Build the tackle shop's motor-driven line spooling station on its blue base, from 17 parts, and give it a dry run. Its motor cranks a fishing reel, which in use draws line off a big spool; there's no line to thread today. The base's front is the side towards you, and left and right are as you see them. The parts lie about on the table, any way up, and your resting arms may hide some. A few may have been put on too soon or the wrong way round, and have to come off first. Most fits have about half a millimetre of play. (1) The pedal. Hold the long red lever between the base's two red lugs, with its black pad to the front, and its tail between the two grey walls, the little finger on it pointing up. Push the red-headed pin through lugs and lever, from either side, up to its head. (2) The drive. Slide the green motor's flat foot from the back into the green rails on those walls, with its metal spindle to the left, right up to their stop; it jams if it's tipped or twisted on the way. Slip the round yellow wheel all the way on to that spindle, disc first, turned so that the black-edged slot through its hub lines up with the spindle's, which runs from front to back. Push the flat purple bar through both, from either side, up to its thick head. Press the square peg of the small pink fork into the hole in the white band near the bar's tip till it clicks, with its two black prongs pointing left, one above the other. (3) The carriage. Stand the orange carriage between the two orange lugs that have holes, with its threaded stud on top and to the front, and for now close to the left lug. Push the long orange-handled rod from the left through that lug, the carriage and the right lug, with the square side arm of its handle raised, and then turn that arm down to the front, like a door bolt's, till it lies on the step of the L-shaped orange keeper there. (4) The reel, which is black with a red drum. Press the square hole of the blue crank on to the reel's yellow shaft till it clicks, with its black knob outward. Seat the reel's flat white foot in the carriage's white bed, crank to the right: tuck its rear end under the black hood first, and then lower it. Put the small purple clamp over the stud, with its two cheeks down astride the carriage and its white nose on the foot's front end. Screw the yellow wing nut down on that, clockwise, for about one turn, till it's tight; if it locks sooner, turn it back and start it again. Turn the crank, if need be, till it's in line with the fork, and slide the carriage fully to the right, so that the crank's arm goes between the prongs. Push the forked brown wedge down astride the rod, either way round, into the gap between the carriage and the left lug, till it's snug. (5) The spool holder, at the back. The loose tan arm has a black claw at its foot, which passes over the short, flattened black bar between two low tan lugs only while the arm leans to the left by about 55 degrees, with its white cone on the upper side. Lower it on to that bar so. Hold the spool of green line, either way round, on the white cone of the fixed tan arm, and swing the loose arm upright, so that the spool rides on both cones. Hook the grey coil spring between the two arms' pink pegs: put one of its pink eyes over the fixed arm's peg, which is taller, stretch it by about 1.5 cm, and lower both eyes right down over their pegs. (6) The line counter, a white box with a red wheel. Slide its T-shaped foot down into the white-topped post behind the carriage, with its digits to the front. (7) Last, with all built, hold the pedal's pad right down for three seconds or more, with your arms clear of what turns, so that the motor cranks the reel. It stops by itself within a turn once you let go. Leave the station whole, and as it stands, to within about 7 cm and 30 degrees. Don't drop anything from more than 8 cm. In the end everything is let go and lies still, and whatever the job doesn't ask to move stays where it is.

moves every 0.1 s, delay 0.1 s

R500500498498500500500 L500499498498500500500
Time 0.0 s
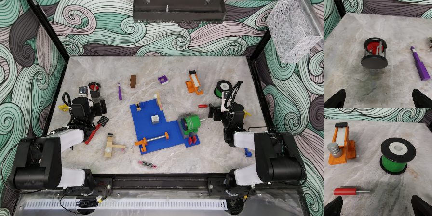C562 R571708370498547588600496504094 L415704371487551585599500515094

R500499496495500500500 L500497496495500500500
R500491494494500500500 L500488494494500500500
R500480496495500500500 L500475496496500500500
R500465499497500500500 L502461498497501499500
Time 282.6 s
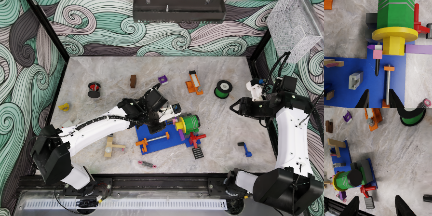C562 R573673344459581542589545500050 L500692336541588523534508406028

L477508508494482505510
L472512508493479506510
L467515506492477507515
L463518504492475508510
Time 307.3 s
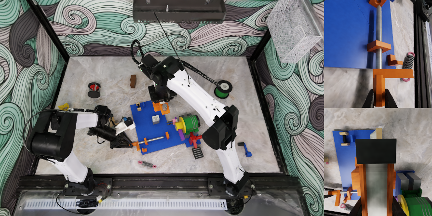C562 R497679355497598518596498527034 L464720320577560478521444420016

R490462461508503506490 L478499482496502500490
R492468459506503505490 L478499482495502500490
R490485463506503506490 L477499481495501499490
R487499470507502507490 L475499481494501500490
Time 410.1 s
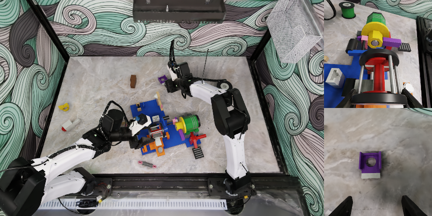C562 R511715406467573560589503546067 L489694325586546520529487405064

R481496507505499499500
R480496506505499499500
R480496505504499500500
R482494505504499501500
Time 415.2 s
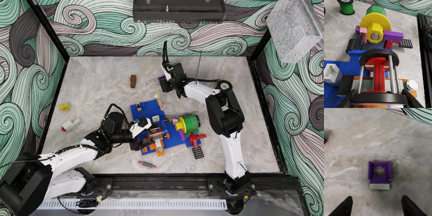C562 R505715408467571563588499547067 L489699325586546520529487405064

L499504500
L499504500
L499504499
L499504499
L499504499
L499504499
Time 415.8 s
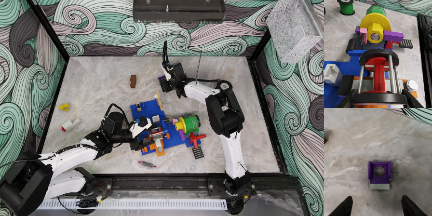C562 R505715408467571563588499547067 L490699325587546520529487405064

L499504499
L499503499
L499504499
L499503498
L499503499
L498503499
L498503499
L500500500500500500490
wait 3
R502503502500501499500 L498500503502499501490
R504505505499502499500 L497501505505498502490
R503507508 L497501507505498502490
R503508510 L496502509505497502490
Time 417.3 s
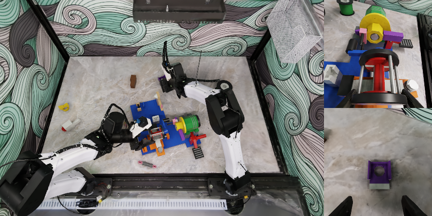C562 R505716408467571562588499547067 L490699325587546520528488405064

R500507514 L495502510505497502490
R498504517 L495502511505496502490
R497502519 L495502513505496502490
R497503518 L494502514505495502490
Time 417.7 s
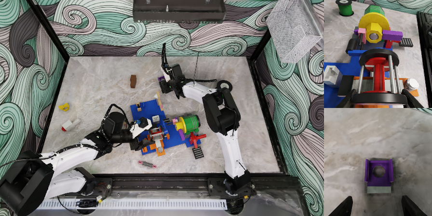C562 R504721411468572561588499547067 L490699325587546519526491404064

R499501514 L494502514505495502490
R500500513 L494502514505494502490
R500499513 L494502515505494502490
R500497513 L494502515505494502490
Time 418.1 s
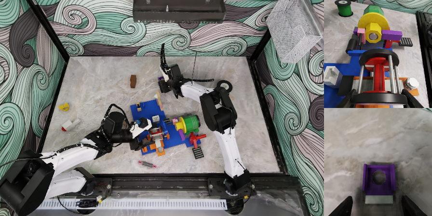C562 R503723413468572562588499547067 L490699325587546519525491404064

R501498511 L494502515505494502490
R501498510 L494502515505494503490
R501498510 L495502515506494503490
R501497510 L495502515508494503490
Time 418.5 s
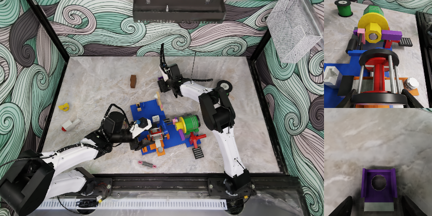C562 R502724414468572562588499547067 L490699325587546518525491404064

R502497508 L495503515509494504490
R503496507 L495503514510494504490
R503495506 L495504513511493504490
R503495506 L495504513511493504490
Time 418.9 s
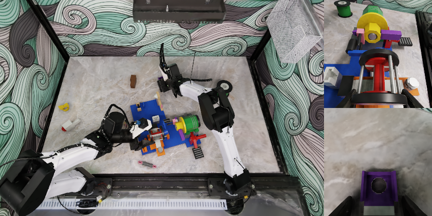C562 R502725415468572562588499547067 L490699325587546519525493403064

R503495506 L495504513510493504490
R503496505 L494504513509493505490
R502499503 L494504513508494505490
R502502500 L494504513508493504490
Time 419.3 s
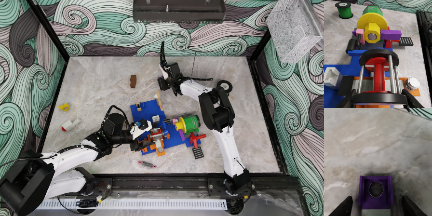C562 R502723417468571563589499546067 L490700325587545520525495403064

R501503498 L494504513508494504490
R500503498 L494504513507494504490
L494503513507494504490
L494503513507494504490
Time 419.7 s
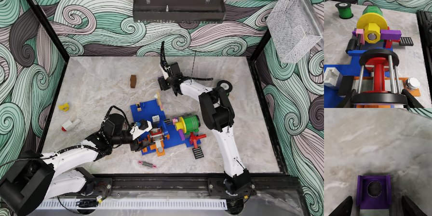C562 R502723417469571563589499546067 L490700325587545520525495403064

L495503512507494504490
L495503512507494504490
R499501499500500500460 L498501506502495502490
R498501499500500500460 L500498501497496500490
R498501499500500500460 L499497505498494500490
R498501498500500500460 L497496509499494500490
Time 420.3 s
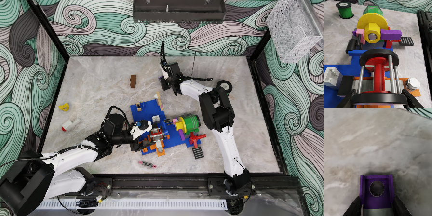C562 R502723417469571563589499546043 L490700325587545521526495404064

R498501499500500500460 L497494513501493500490
R499501499500500500460 L496492515503493500490
L497492514503493500490
L497491517503493500490
L496491519504493500490
L496491520505493500490
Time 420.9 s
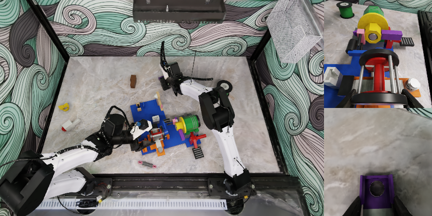C562 R502723417469571563589499546043 L490700325586545522527495404064

L496491520505493500490
L497491519505494500490
L497491519505494500490
L497491519505495500490
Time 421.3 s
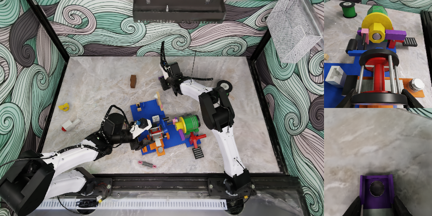C562 R503723417469571563589499546043 L489700327586546524529495404064

L497491518505495500490
L497491518505495500490
L497491517505495500490
L497491516505495499490
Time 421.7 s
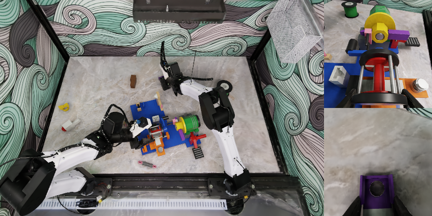C562 R503723417469571563589499546043 L489700328585546524529496404064

L497491516504495499490
L497491516504495499490
L497491516504495500490
L498491516505495500490
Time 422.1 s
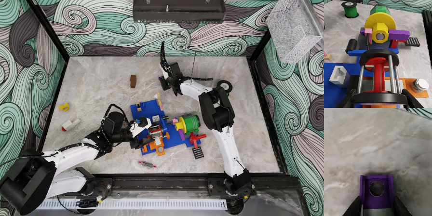C562 R503723417469571563589499546043 L489700328586546524529496404064

L498491515505495500490
L498491514505496499490
L498492513505496499490
L498492513505496499490
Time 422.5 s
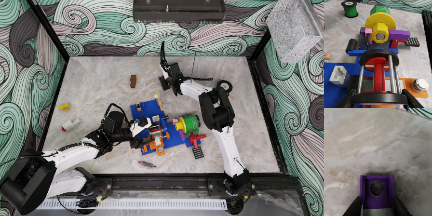C562 R503723417469571563589499546043 L489700328586546523529495404064

L499492513505496500490
L499492513505496500490
L498496509505496501490
L498498506505497501490
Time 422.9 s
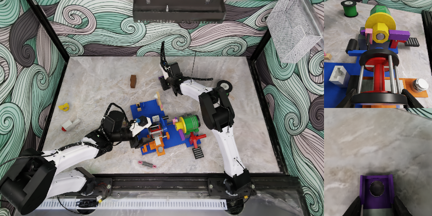C562 R503723417469571563589499546043 L489699328586546523529494404064

L498500505505497502490
L498501504506497502490
L499501503507498502490
L499502502508498502490
L499502501508498503490
L499503499508498502490
L499504498507499502490
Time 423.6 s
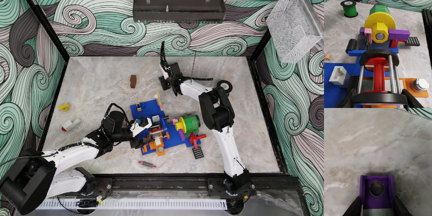C562 R503723417469571563589499546043 L489700328585547523528496404064

L499504497507499502490
L499504496505499502490
L499504497505499501490
L499504497504499501490
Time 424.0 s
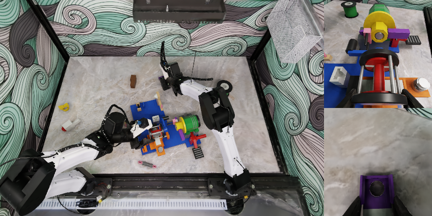C562 R503723417469571563589499546043 L489700328585547525528499404064

L499504497504500501490
L499504497503500501490
L499503497503499501490
L499503498503499501490
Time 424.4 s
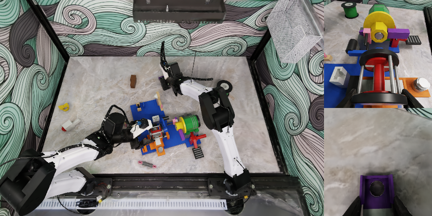C562 R503723417469571563589499546043 L489700328585546525528500404064

L498503498
L498503498
L499504499
L499504499
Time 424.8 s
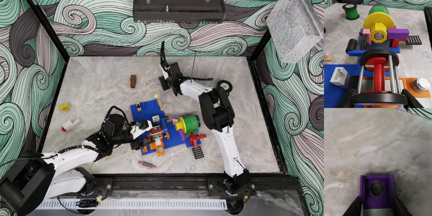C562 R503723417469571563589499546043 L489700327585546527529502404064

L499504499
L499504499
L499502500500500501516
L499500501500500500516
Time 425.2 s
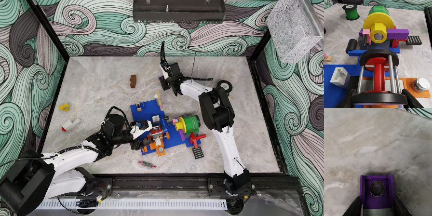C562 R503723417469571563589499546043 L489700327585545527529503404064

L499500500500500500514
L503499493497503498500
L503499492496504498500
L503499492496504498500
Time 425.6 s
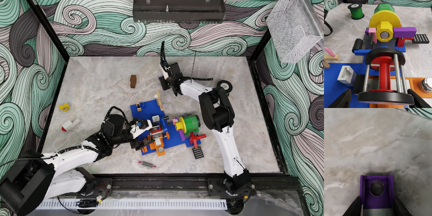C562 R503723417469571563589499546043 L488700329583546532532507406078

R500492500 L497500487494505499500
R500484499 L492501482492506500500
R495470498501503505490 L483499477490506500500
R490457497501505511490 L479497473487507500500
R486450497503506515490 L485495476484508499500
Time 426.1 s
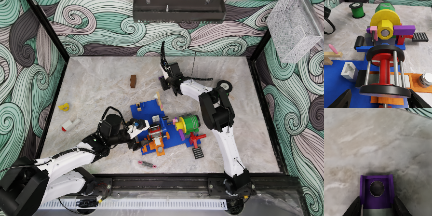C562 R503723416469571563590500544043 L485699328582547532533507406078

R482445498506506518490 L493495481481508498500
R479438503510506520490 L503492482478510497500
R476432507513505522490 L508485484478511495500
R478433512514503520490 L509487483482511495500
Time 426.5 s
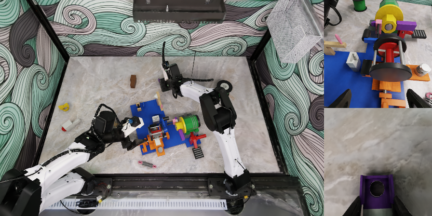C562 R502722412468572562592510537043 L480697329580552529535499406078

R475425510515504524490 L510483488478510494500
R478429510515502520490 L509488485480509494500
R474424505515503524490 L511479493476508492500
R476428507515502521490 L510483488479508492500
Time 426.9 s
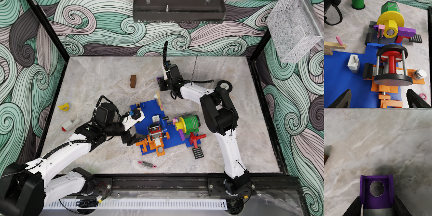C562 R499718411463567565593520532043 L480694331581555523534490406078

R475424502515502525490 L511478493474507491500
R479428505515501521490 L509483487478507492500
R477423501515502525490 L510478492474507491500
R479426506515501522490 L509482487477507491500
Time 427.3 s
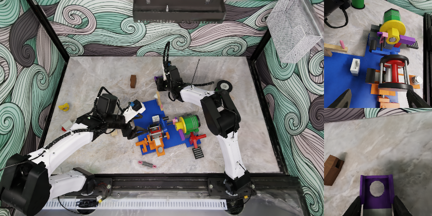C562 R495713408457560568590533528043 L481690335581556516534478409078

R477421499515501526490 L509477492473506490500
R480426502515500522490 L508481487477506490500
R479421496514501526490 L509475492473505489500
R481425501514500522490 L508480487476506489495
